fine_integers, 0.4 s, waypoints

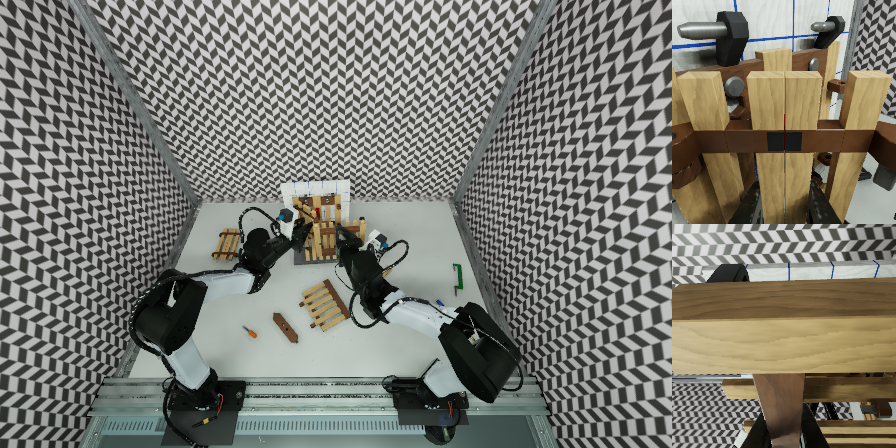R 376 -64 260, 95 33 1, 1 1 -100, 14. L 441 39 221, 76 -65 -2, -65 -76 -1, 25. Camera -113 -59 887, 63 1 -77, 0 -100 -1
37624,-6402,25970,-13395,9591,-9606,1427,44054,3869,22078,18339,-6794,17997,2474

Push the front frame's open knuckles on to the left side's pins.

37825,-6396,26235,-13408,9547,-9589,0,43972,3771,22263,18380,-6797,17986,0
